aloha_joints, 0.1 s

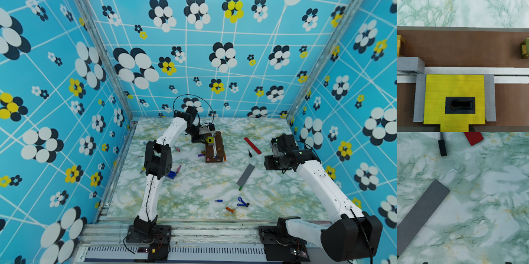R joints 7 70 60 -56 3 4, 281 -285 160, 41 0 -91, 1 -100 1, 57. L joints -20 134 126 -66 33 63, 454 41 126, 2 -60 -80, -100 -3 0, 20. Camera -118 69 883, 64 1 -77, 1 -100 -1
[-0.355, 2.336, 2.203, -1.153, 0.584, 1.097, 0.22, 0.119, 1.222, 1.048, -0.986, 0.053, 0.075, 0.62]

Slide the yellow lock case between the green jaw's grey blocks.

[-0.357, 2.334, 2.198, -1.148, 0.584, 1.094, 0.38, 0.119, 1.222, 1.048, -0.986, 0.053, 0.075, 0.62]
